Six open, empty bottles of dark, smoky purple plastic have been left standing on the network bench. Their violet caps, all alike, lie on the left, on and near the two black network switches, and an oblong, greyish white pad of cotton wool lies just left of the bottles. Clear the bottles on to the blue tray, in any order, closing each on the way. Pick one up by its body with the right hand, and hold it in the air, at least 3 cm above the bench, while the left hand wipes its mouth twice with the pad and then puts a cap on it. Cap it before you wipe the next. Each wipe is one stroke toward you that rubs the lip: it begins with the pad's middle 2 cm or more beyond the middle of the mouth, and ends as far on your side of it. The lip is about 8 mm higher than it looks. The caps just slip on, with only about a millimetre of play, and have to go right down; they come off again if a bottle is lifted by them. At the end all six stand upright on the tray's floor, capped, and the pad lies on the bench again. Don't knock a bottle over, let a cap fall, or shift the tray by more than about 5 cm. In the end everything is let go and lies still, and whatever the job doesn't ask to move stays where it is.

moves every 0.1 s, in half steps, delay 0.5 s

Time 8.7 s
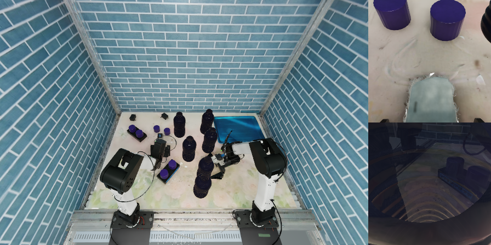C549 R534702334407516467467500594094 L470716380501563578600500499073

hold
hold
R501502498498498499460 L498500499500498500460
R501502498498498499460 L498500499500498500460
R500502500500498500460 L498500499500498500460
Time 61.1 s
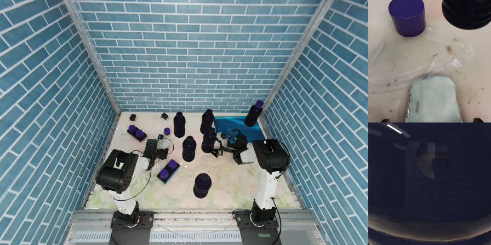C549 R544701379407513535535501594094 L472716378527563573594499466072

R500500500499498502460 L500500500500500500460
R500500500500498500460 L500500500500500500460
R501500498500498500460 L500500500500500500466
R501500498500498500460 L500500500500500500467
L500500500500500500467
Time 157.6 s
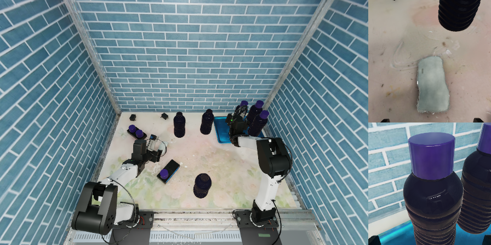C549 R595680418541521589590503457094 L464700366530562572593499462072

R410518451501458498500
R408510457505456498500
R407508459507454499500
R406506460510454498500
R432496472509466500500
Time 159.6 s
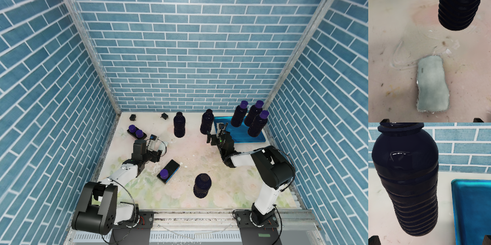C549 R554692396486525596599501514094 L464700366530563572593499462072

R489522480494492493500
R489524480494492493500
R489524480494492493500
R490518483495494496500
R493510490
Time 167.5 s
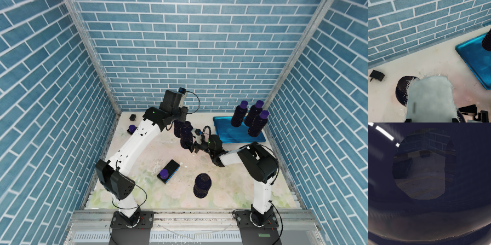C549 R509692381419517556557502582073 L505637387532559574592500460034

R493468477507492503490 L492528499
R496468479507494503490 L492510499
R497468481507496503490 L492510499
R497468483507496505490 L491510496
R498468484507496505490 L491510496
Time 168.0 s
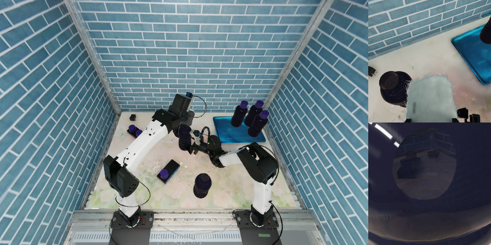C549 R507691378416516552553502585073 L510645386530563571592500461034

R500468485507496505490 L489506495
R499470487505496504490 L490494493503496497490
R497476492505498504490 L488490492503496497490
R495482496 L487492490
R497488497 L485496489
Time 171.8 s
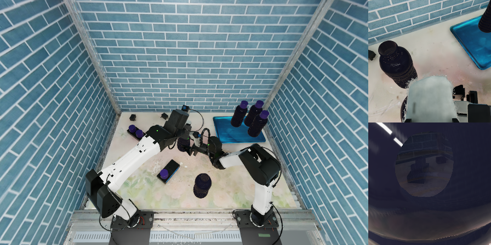C549 R505688373414513549549500587073 L506649368530562573593500462034

R496518489496496494490 L516414557508498492490
R495518491496496494490 L519444576507500494490
R499518493496498494490 L520480588
R499516493496498494490 L527492591
R500514496 L534488592504506495490
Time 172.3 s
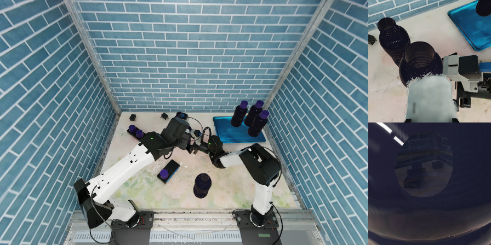C549 R506685375415510551551500586073 L504647357528566570592501462034

R502510496 L535482594508506492490
R501506498 L534484592510508491490
L530492585510508491490
L528486565512508492490
L528486550515506491490
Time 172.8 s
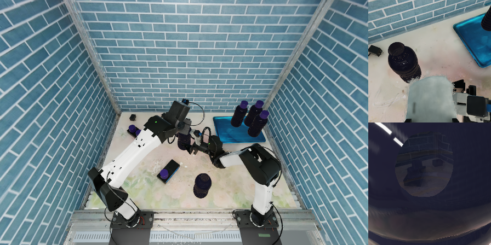C549 R506686375415512551551501586073 L505642371525567570594501465034

L527486538516506489490
L523490528518506488490
L520500520516504489490
L515498511515504491490
R498492499 L513476506516504488490
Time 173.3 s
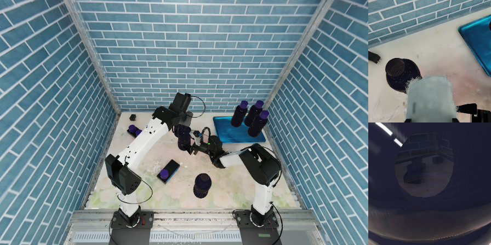C549 R506687375415513550551500586073 L507647385524570568594501465034

R498486499505500504490 L511476500516504489490
R499486502505500504490 L509480500513504490490
R501486503505502504490 L511482500510504491490
R501486503505502504490 L512488499510504493490
R499488502 L511494496507504494490
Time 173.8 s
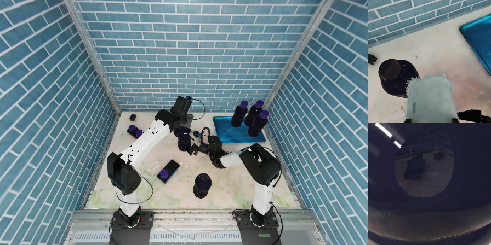C549 R506689375415516550551501586073 L508652387525569568593502464034

R500488504 L512494499507504494490
R500486504 L512494499506504496490
R500488504 L512494499504504495490
R498490504 L511496500
R499490502 L509498500
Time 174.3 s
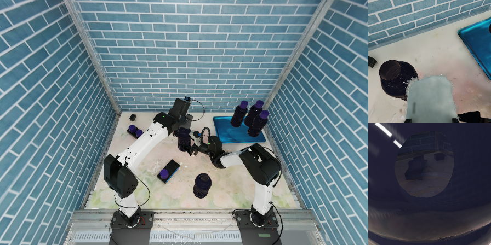C549 R506689374414516549550501587073 L508652386527566571593500464034

R499492502 L509500500
R497494501 L509500500
R497494501 L507500499
R498494499 L504500500
R498496499 L504502500
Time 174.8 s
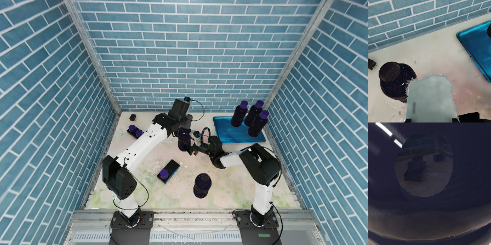C549 R506689375415515550551500586073 L508651386528564572593500464034

R498496499 L504502500
R498496499 L503502499
R498496499 L503504499
R498496499
R498496499
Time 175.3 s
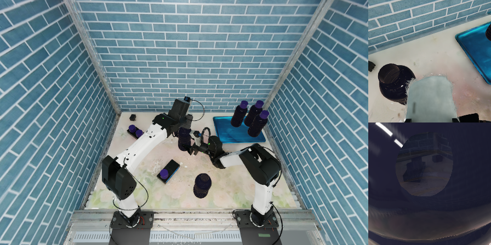C549 R506688375415514551551501586073 L509650386529563572593499463034

R498496499
R498496499
R498496499
hold
hold
R498496499
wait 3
L496502481
L492502459
L486502433
R502498505 L486504413
R506498511497508501490 L485506406
R511500516497508501490 L485508401494500504490
R511502516496508500490 L478510407494496504490
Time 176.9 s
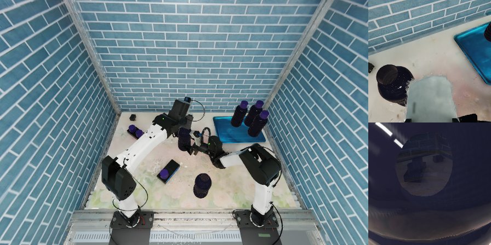C549 R506688374414514550550500587073 L509650385530562573593499463034

R508504512496506500490 L473510409494494504490
R507504510496506500490 L473484433493494506490
R505506504 L474458460493494506490
R504510502 L458452481496494505490
R501518494495498496490 L441444496502494501490
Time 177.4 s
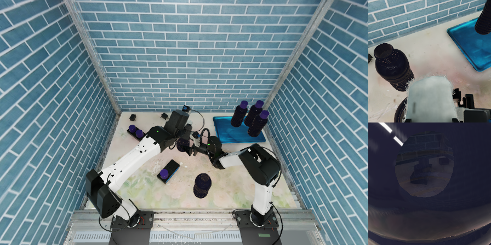C549 R504687373413513547547499588073 L508649369532560574592499461034

R496538485491494490490 L425458506506494496490
R497544483490494489490 L415462515512494492490
R498544486490494489490 L423484521515498491490
R499540488491496490490 L437506529514502493490
R499534488492496492490 L457514542517504492490
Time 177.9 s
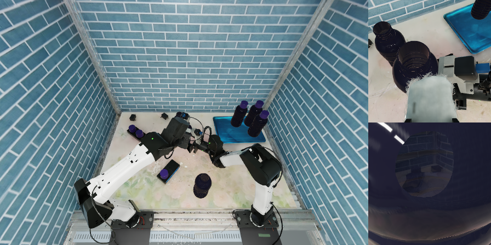C549 R506682376415507552552499585073 L504649357530566569592500460034

R500528491494498493490 L468512552519504491490
R501524494495498496490 L480510555525506489490
R500518496 L485506559527506488490
R499512497 L488504562527506488490
R500510500 L489500565529504489490
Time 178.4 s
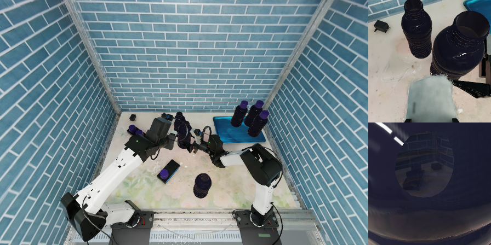C549 R506684376415510551552500586073 L487655358524570567594500466034

R500508500 L491506570528504491490
L491516570526504492490
L491522570526504492490
R500496500 L491520570526504492490
R500496500 L491516570527504492490
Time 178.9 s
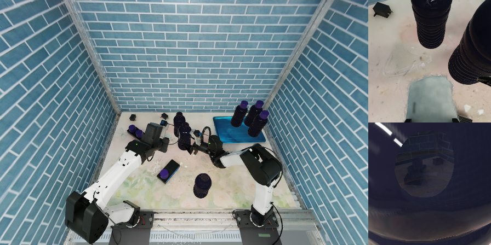C549 R506687375415513550551501586073 L479671363525572565594499466034

R500496500 L491518570527504492490
R500496500 L491520570529504493490
R500496500 L492522568528504495490
R499496502 L492522567528504495490
R499496502 L493522565528504495490
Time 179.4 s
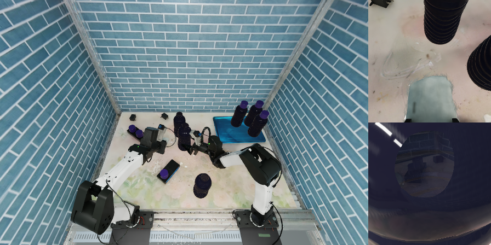C549 R506688375415514550551501586073 L475687368526572565594498465034

R499496502 L493522565528504495490
R499496502 L496526559528504495490
L499528556530504496490
L501512553530502496490
L502494554530502496490
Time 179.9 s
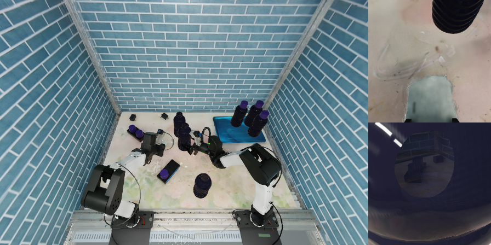C549 R506688375415514550551501586073 L472703373527572564593497465034

L499494541523500497490
L497492531516500498535
L495492526513500499535
L493490521509500500529
L495480526513500499500
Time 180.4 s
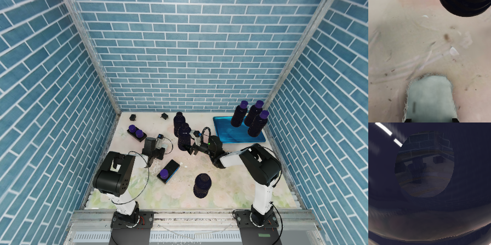C549 R506688375415514550551501586073 L471717376529569566593497463034

L495478526512498499500
L495478526512498499500
L498480525512498499500
L496458518511500500500
L498438510509500500500
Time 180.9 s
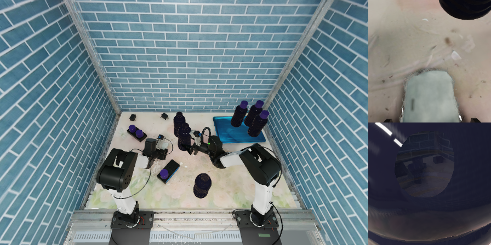C549 R506688375415514550551501586073 L471719378530567568593497462067

L498412499509500500500
L499394488507502499500
L502404466
L504428443497504501500
L506458422490506502500
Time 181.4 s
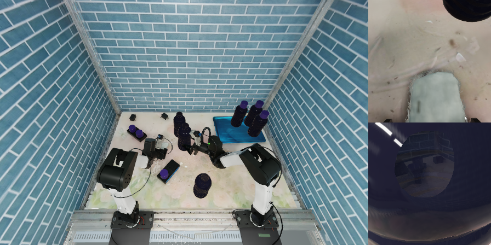C549 R506688375415514550551501586073 L470718379529566569593498463067

L507482405485506504500
L510502393482508505500
L507506391482508507500
L503506400484506506500
L500506402486504507500
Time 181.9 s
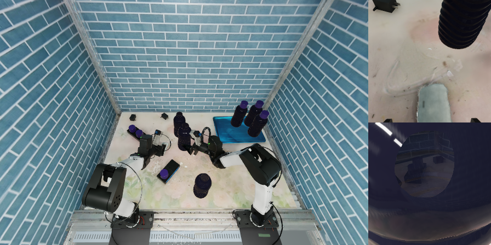C549 R506688375415513550551501586073 L470700375530560574593500462067

L502510398486504507500
L500514402484504506500
L496516400483504508500
L493520403483504508500
L490524404483504508500
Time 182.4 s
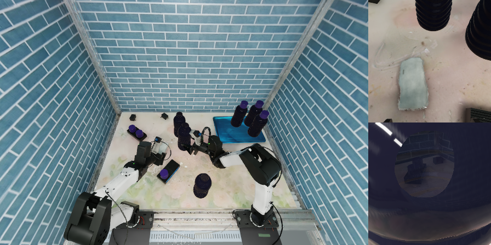C549 R506687375415513550551501586073 L472696358534563570590499456067

L488526429484500506500
L486528437483498508500
L488526444486498507500
L487524446486500507500
L486520452489498506500
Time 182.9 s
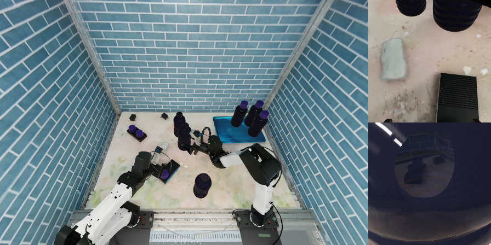C549 R506687375415513550551501586073 L475694341538565566586500450067

L487516461491498505500
L488520464491498505500
L486518468491498505500
L488516468491498505500
L490516469493498506500
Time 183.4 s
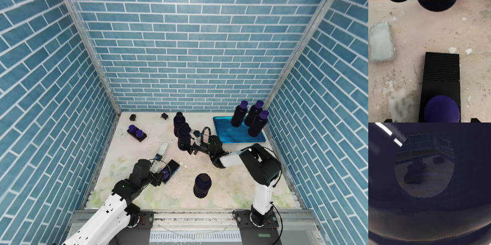C549 R506687375415513550551501586073 L474694332539567562585500447067

L490514474494498504500
L489514480494496504500
L487514485494494504500
L490512489494496504500
L489510491497496503500
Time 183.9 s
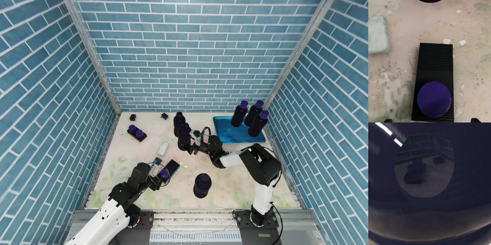C549 R506687375415513550551501586073 L474695327540569561584500445067

L491510491
L491510491
L492508492
L495506496
L497504497
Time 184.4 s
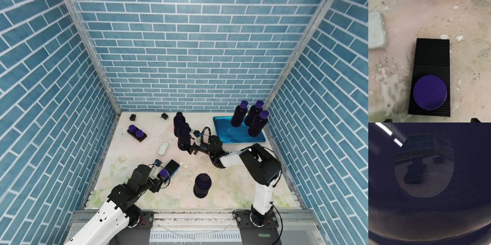C549 R506687375415513550551501586073 L474695325540570560583499445067

hold
hold
hold
hold
hold
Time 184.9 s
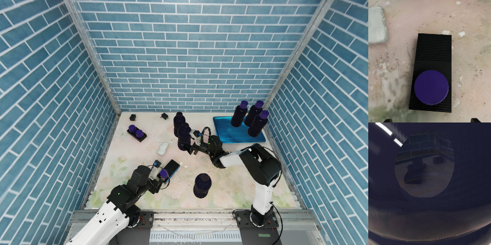C549 R506687375415513550551501586073 L473697324538571559584500446067

L512514518
L519528530
L521528531
L523520537
L526504540511500494500
L524504539511500494500
L520506533510500493500
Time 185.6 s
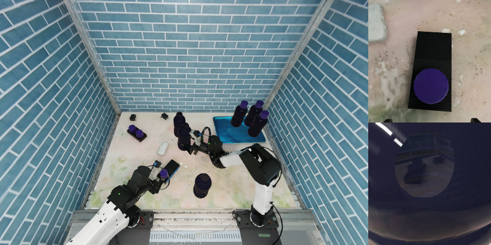C549 R506687375415513550551501586073 L473699324538572558584499446067

L517502530510500493500
L516500527510500493500
L513498525510500493500
L512502523509498495500
L511502520509500495500
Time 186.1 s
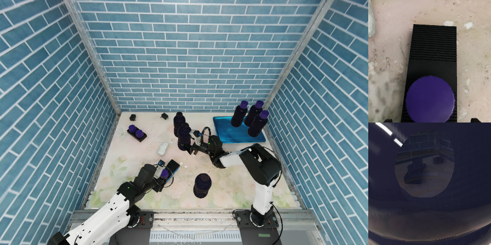C549 R506687375415513550551501586073 L476706327536575556584499446067

L510504517506500496500
L508498517506498496500
L506492516506498496500
L505490513506498496500
L506490511506500496500
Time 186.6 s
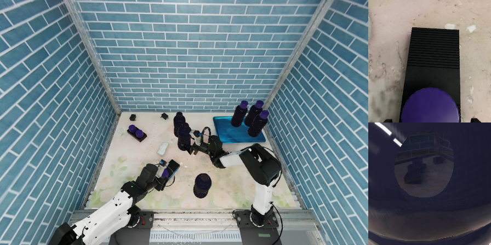C549 R506687375415513550551501586073 L477709330537573557584499446067

L504492511506500496500
L504492511506500496500
L503494508
L502494505
L501498503
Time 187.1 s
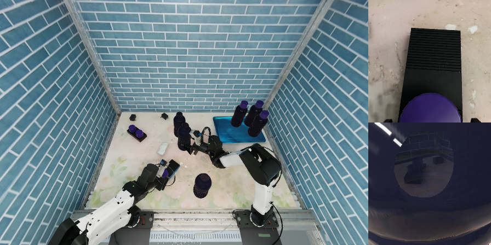C549 R506687375415513550551501586073 L478710331537573557584499446067

hold
hold
hold
hold
L498500499499500502460
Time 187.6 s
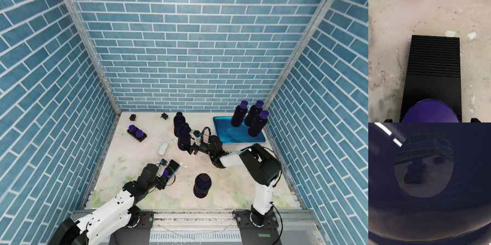C549 R506687375415513550551501586073 L479709332539571559584499446067

L498500499499500502460
L498500499499500502460
L500500500497500501460
L500502500497500501460
L500500500499500502460
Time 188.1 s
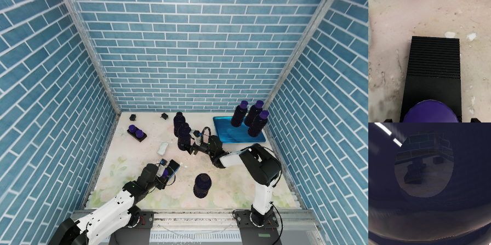C549 R506687375415513550551501586073 L479709332539571559584499446058

L500478500
L500456500
L500424504
L502398510503500497490
L500382524506498496490
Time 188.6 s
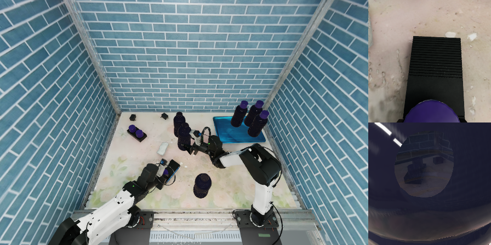C549 R506687375415513550551501586073 L479709332538571559584500446046

L497382531506498496490
L497382540504498495490
L501384547505500493490
L505386553507502494490
L506386555510502493490
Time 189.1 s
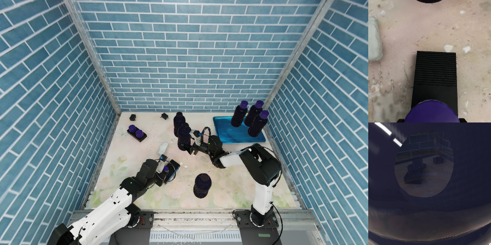C549 R506687375415513550551501586073 L479698334538570560585500447046

L507382558512502492490
L506380560513502490490
L509376563516502489490
L511378564516502489490
L518382563516504489490
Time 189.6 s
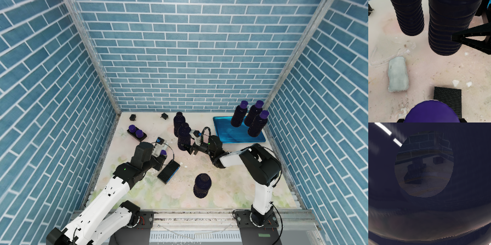C549 R506687375415513550551501586073 L478674346537565566587500451046

L521382562516504489490
L534406548513504490490
L543430530510506493490
L554468506504504495490
L559488495
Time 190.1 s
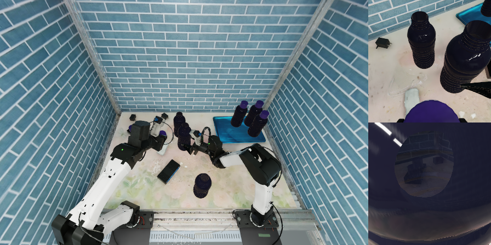C549 R506687375415513550551501586073 L479652360538557573588500453046

L552496492
L529490500504496495490
L521490503507494494490
L522490505507494494490
L527492503507496494490
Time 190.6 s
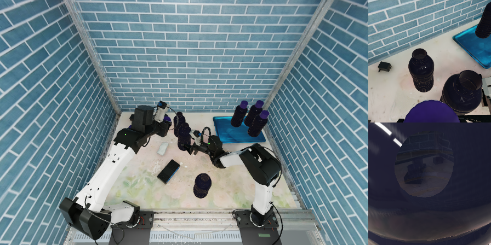C549 R506687375415513550551501586073 L486639369542552574587500451046

L527494503505498493490
L523496503505498493490
L523496503505498493490
L523496503505498493490
L523494503505498493490
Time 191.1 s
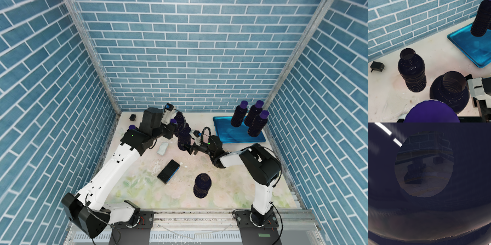C549 R506687375415513550551501586073 L492640367541553574587501451046

L517494505505498493490
L511492505505498493490
L508492506504498495490
L508490506504498495490
L509490504506498496490
